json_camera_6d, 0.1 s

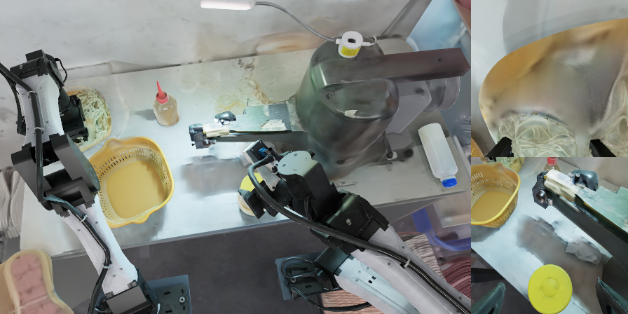R 48 43 731, -52 -23 82, 70 -66 26, 92. L -417 -69 918, -5 40 92, -37 -86 35, 60. Camera 874, 1 -38 -92
{"right": {"position": [0.048, 0.043, 0.731], "rotation": [-0.484, -0.710, -0.512, 0.702, -0.664, 0.257], "gripper": 0.092}, "left": {"position": [-0.417, -0.069, 0.918], "rotation": [-0.928, 0.317, -0.193, -0.368, -0.860, 0.354], "gripper": 0.060}}

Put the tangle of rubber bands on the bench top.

{"right": {"position": [0.052, 0.053, 0.750], "rotation": [-0.492, -0.713, -0.500, 0.704, -0.664, 0.252], "gripper": 0.092}, "left": {"position": [-0.415, -0.067, 0.924], "rotation": [-0.933, 0.320, -0.168, -0.360, -0.859, 0.364], "gripper": 0.021}}
